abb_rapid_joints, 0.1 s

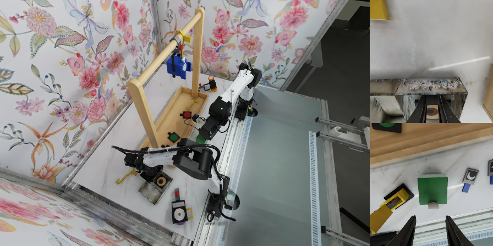R joints 71 116 98 -73 10 86, 149 52 112, 16 -6 -99, -25 -97 2, 46. L joints 7 112 73 -52 0 21, 337 347 24, -3 0 -100, -24 -97 0, 17. Camera 92 508 883, 22 -52 -83, -92 -38 -1
T_ROB_R: MoveAbsJ [71.5,115.6,98.3,-73.1,10.0,85.9], vmax, fine, tool0;
T_ROB_R: g_MoveTo 45.7;
T_ROB_L: MoveAbsJ [7.3,112.3,73.1,-52.4,0.2,20.8], vmax, fine, tool0;
T_ROB_L: g_MoveTo 17.5;

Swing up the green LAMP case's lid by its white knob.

T_ROB_R: g_MoveTo 44.7;
T_ROB_L: MoveAbsJ [7.4,112.7,73.1,-52.0,0.2,21.0], vmax, fine, tool0;
T_ROB_L: g_MoveTo 11.3;
